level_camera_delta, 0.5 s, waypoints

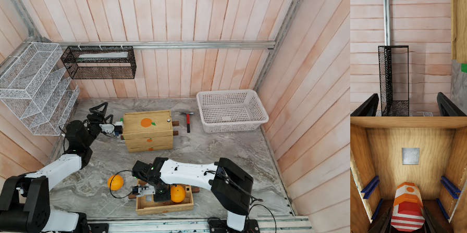R -52 826 248, 1 100 -1, -10 1 99, 43. L -299 631 550, 34 1 94, -1 100 0, 77. Camera 882, 0 77 63, 100 0 0

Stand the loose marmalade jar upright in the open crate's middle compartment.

R500498501501501501490 L500500500500500500501
